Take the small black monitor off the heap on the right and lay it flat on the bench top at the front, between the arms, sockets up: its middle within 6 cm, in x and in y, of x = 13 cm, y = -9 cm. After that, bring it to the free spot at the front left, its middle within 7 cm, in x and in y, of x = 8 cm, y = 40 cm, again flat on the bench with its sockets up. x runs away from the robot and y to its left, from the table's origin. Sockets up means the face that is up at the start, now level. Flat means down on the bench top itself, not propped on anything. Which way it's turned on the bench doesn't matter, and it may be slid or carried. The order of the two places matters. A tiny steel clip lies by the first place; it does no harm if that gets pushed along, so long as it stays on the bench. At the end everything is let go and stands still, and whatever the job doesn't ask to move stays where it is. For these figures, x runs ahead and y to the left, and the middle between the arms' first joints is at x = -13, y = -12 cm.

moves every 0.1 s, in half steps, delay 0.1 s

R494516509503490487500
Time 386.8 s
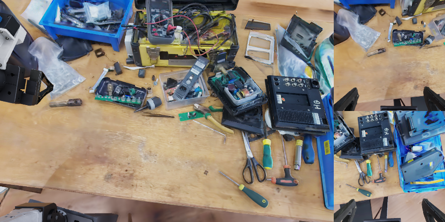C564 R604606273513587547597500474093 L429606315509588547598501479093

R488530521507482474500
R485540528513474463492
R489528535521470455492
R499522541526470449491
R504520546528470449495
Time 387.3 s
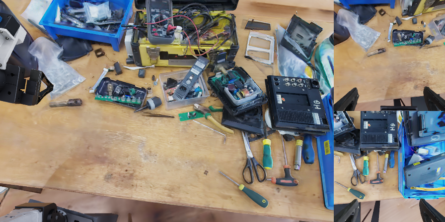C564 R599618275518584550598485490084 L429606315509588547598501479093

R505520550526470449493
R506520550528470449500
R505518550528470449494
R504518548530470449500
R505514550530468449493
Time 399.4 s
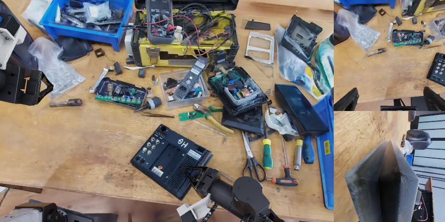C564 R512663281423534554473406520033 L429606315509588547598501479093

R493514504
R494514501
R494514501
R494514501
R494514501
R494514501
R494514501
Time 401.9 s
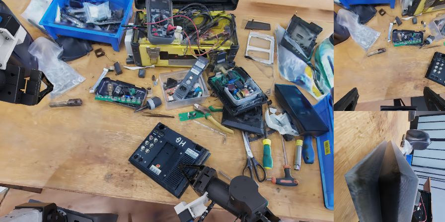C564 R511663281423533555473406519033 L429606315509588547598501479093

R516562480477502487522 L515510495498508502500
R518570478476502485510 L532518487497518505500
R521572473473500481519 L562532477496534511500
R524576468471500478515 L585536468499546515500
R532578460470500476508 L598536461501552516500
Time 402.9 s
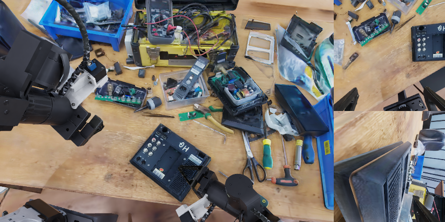C564 R515671278428547551463412528070 L461621301517594531571510430093

R606592394451500463500 L609544465499548516500
R609586385452498465500 L609546465497548517500
R601556399457502472500 L611546462497548517500
R590524413461506480500 L612542460497550517500
R593488435468514486500 L614536461499552515500
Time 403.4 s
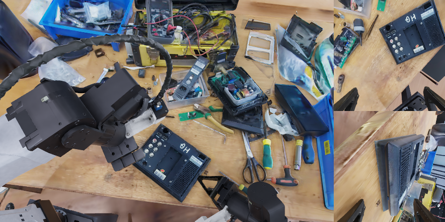C564 R530668271436556552457417536070 L484632290513597519539512409093

R601472448469522490500 L617530463500554510500
R614474461469534490500 L613532462500554510500
R622486466466540493500 L610536460499556513500
R622502470464544493500 L605540457497556513500
R622500476467544497500 L601542456495558513500
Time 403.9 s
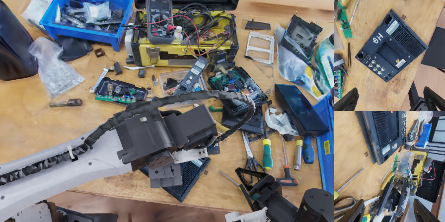C564 R554649274455554571468416543070 L507641282509599512503512401093

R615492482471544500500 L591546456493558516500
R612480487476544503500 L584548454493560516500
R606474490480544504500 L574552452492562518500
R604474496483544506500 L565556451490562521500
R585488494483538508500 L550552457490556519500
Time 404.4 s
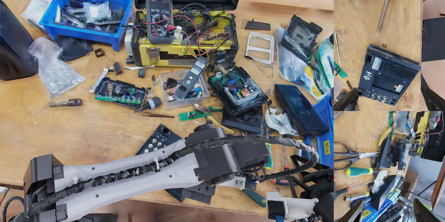C564 R580635279484554583484416552070 L526653275504600508467508406093

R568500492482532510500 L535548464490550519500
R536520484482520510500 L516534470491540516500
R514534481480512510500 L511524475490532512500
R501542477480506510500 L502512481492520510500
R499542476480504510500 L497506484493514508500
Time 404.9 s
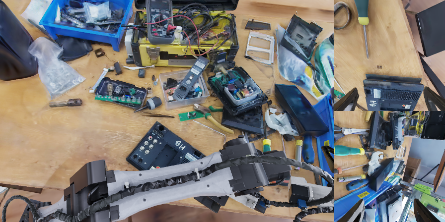C564 R589631281494554584491416554070 L532660271498600505446503416093

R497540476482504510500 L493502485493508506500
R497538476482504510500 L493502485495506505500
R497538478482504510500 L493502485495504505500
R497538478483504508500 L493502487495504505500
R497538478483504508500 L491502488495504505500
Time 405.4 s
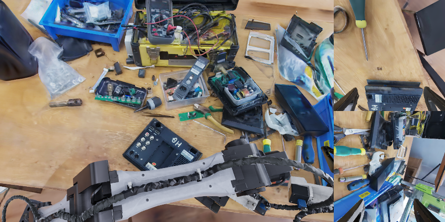C564 R589631281494555584492416554070 L533660271498600504444503417093

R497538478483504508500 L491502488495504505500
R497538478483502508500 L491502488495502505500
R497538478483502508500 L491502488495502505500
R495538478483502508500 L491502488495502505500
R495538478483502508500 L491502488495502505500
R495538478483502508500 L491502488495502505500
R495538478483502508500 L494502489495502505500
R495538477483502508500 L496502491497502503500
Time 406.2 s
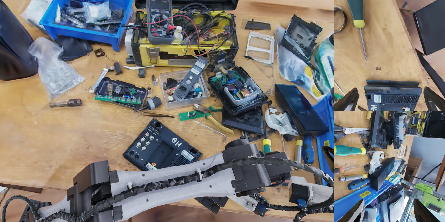C564 R589632281495555583492417555070 L532660270497600503444501417093

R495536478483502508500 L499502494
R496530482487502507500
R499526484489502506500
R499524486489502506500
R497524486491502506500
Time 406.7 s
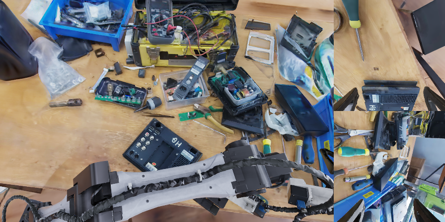C564 R589633280494557582494418557070 L532660270496600503443500418093

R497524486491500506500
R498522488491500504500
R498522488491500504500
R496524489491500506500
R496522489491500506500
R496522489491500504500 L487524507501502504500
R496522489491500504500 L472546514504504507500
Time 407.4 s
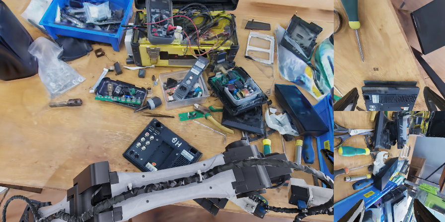C564 R589633279494557582494418557070 L531661269496600502443500418093

R496522489491500504500 L458562523506504509500
R496522489491500504500 L460554531509504504500
R496522489491500506500 L475536538514502497500
R496522489493500504500 L487520544517500494500
R496518493495500503500 L486500550519500494500
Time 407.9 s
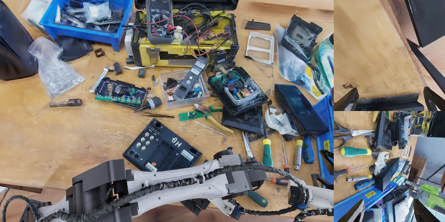C564 R589634279494559581495419558070 L521678270483599502440492420093

R496516493495500503500 L472494553520500498500
R498516492495500503500 L456492561519496502500
R498516492495500503500 L445490567518492506500
R497514495 L435488581514480509500
R499514494 L429488589512470510500
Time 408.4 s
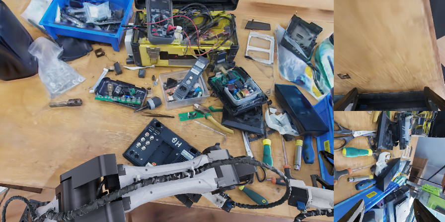C564 R589634279494559580495419559070 L517678276484598508440497420093

R499514494 L430488584513468512500
R499514494 L411486590514460516500
R499514494 L401486593514458516500
R499514494 L402486580512462518500
R497512495 L396484579512458518500
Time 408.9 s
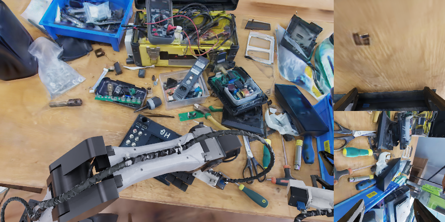C564 R589635278494560580495420559070 L510678287485599504456497410093

R497510497 L389484577512456520500
R498506498 L397484565510462520500
R498504498 L385484565508458521500
R498504498 L380482562508458521500
L386484551508462521500
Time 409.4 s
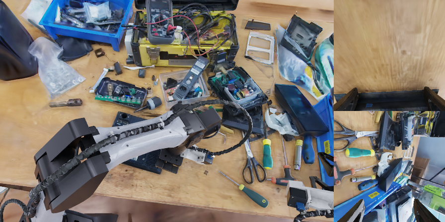C564 R589636278494560579496420560070 L501678297485599502475498403093

L373484547507460523500
L370482542505458522500
L380482534505464522500
L374482525505474522500
L370484511505484522500
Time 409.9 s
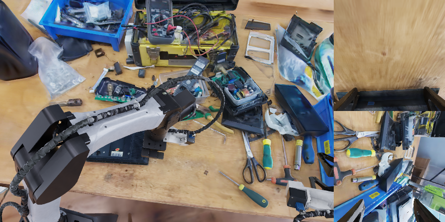C564 R589636278494561579496421561070 L488678305485599499495498400093

L382484503503492522500
L372484503503494522500
L372486505502498520500
L386484502502500520500
L378486503503498522500
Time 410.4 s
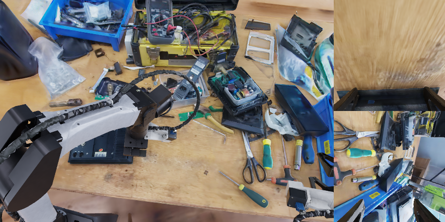C564 R589636278493561579496421561070 L473677305484599498499498400093

L378488501503500522500
L389486499502500520500
L377488499501500522500
L373490498501500522500
L387490495501500522500
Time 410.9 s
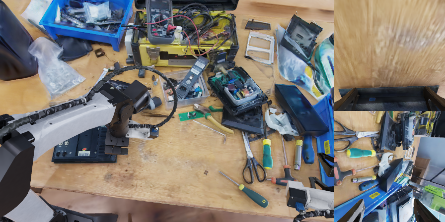C564 R589636278493561579496421561070 L461677306486599499499499400093

L378490495501500524500
L374490494501502524500
L388490493501502522500
L380490493501502524500
L380490495501502522500
